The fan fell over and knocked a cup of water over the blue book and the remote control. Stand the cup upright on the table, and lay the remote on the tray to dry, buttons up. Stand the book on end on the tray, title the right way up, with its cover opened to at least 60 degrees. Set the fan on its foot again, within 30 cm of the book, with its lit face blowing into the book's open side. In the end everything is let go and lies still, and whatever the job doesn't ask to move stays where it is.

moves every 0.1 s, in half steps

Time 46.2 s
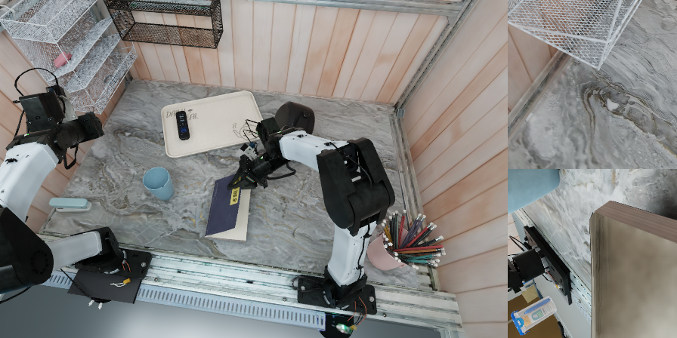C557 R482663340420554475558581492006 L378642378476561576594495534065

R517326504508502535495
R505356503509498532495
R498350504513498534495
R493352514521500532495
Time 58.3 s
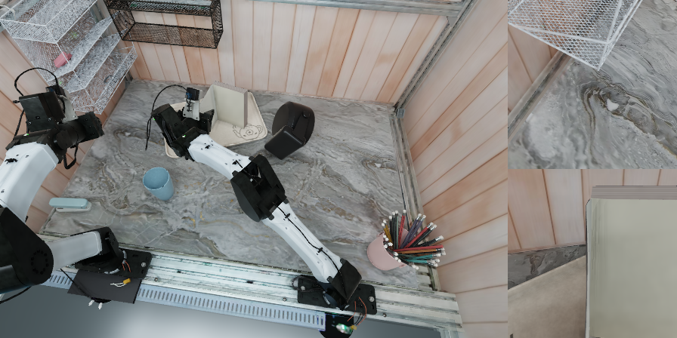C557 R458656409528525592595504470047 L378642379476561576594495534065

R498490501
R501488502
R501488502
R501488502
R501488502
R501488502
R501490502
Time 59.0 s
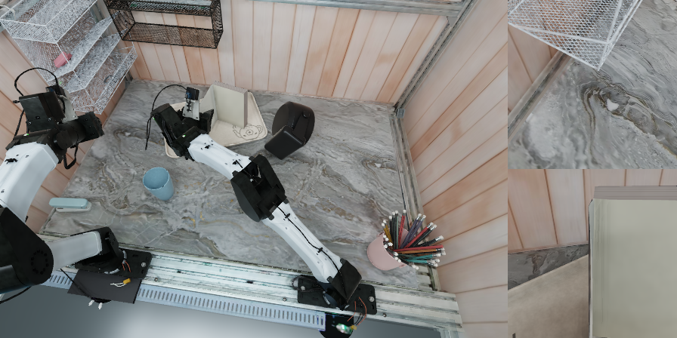C557 R457656409528525593595505470047 L378642379476561576594495534065

R503492500
R503494500
hold
hold
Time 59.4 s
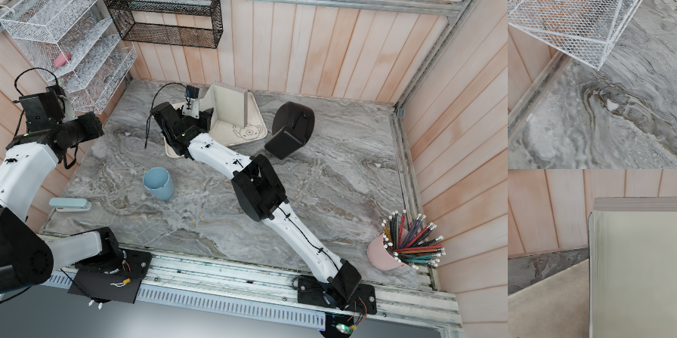C557 R457654409528525593595506470047 L378642379476561576594495534065

R500506500
R500508500
R500506500
R500506500
R500506500
R500506500
R502506499
R502508499
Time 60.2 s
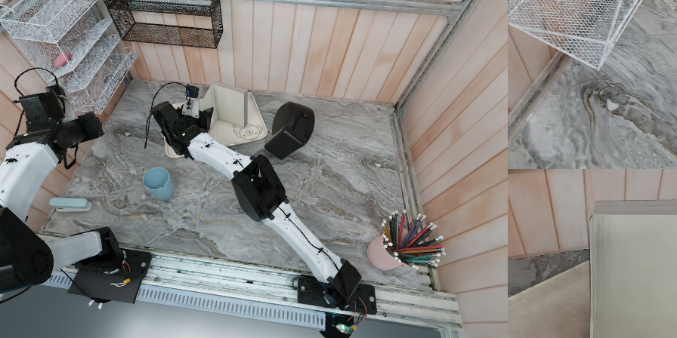C557 R457654409528525593595506470047 L378642379476561576594495534065

R502510499
R502510499
R502508499
R502508499
R494504481
R488498461
R480486436
R473458418
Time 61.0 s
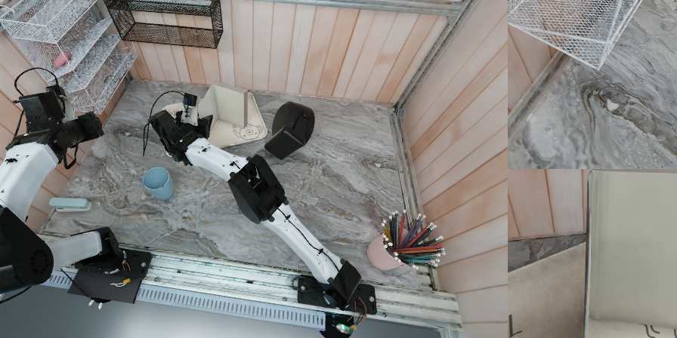C557 R456658403528527592595501470047 L378642379476561576594495534065

R476442426506500508500
R494428434506496508500
R515428443501494504500
R550424463497482500500
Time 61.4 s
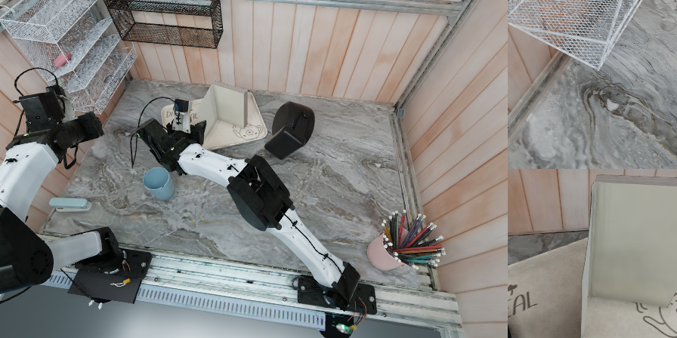C557 R454651391525527593597501474047 L378642379476561576594495534065

R567408483498472501500
R574412498496462501500
R568414516498458504500
R558434525497460503500
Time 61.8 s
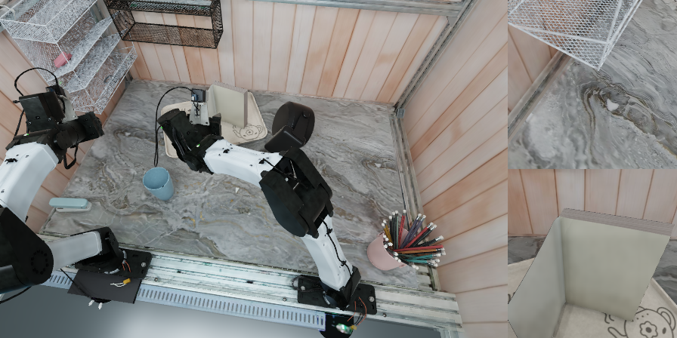C557 R468639388513530595599499487047 L378642379476561576594495534065

R554454520496456498500
R548466514493452495500
R543472508495454494500
R547462510496452495500
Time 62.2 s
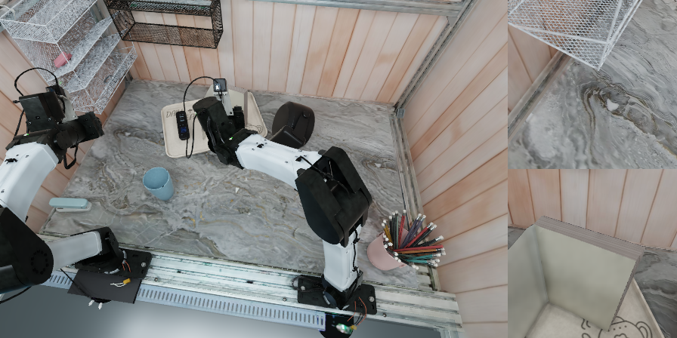C557 R481635390498535594600495504047 L378642379476561576594495534065

R549460508497450497500
R544466505495452497500
R548468504496450495500
R547476500495448494500
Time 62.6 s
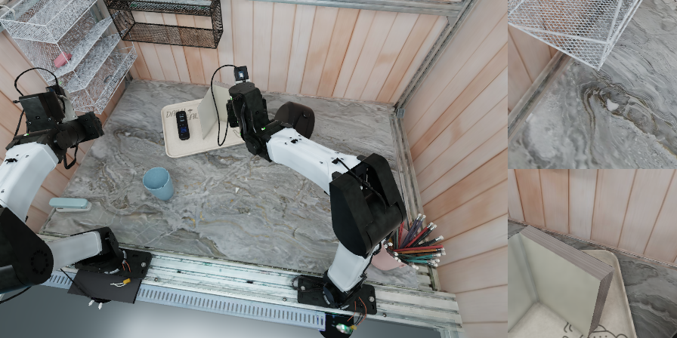C557 R492629392483537591598495521047 L378642379476561576594495534065

R542490494492450494500
R547492494491450492500
R548494491489446491500
R542498488491450492500
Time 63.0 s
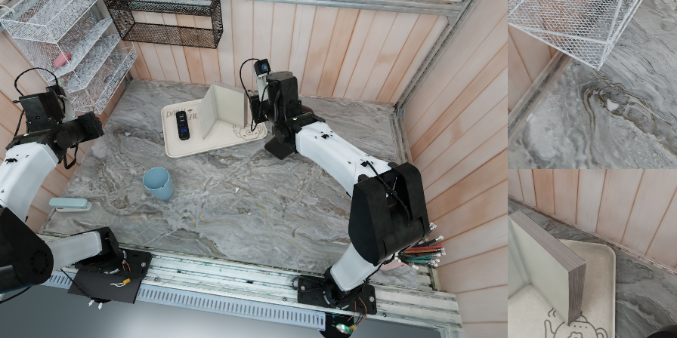C557 R505628393469542585593493537047 L378642379476561576594495534065

R548496486491448492500
R547492484492444494500
R538486486493448495500
R545478488497446497500
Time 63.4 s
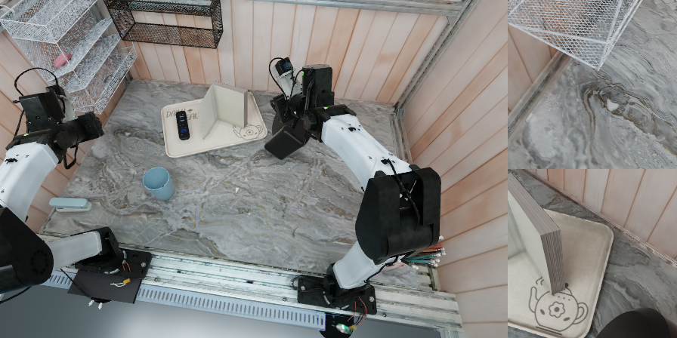C557 R518629393458549576585492552047 L378642379476561576594495534065

R547482487496442495500
R538494486495446497500
R545512488490446495500
R548526483486444496500
